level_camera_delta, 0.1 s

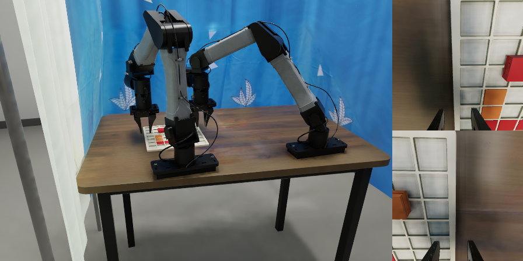R 20 440 1095, 2 100 -1, 97 -2 23, 31. L -186 445 1044, 1 100 -2, 98 -1 22, 30. Camera 482, 0 39 92, 100 0 0

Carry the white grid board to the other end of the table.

R500502499500500500499 L500500500500500500499
